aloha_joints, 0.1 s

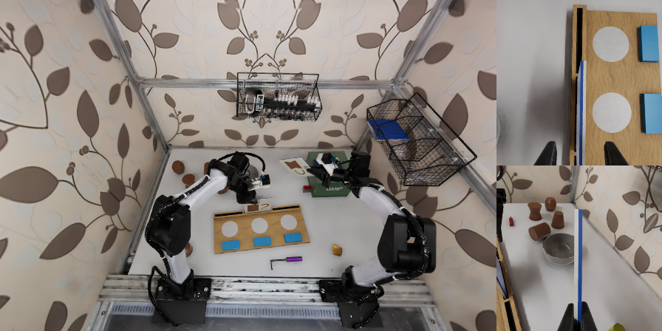R joints -5 90 61 -6 -60 -42, 401 -188 232, 47 84 -28, 88 -44 18, 5. L joints -29 102 83 -52 27 47, 315 41 148, 3 -53 -84, -99 -14 5, 38. Camera -124 55 898, 63 1 -77, 1 -100 -1
[-0.514, 1.780, 1.457, -0.904, 0.471, 0.824, 0.41, -0.082, 1.572, 1.061, -0.100, -1.050, -0.736, 0.05]

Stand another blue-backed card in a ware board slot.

[-0.462, 1.654, 1.480, -0.974, 0.496, 0.783, 0.42, -0.124, 1.694, 1.302, -0.665, -1.042, -1.133, 0.00]
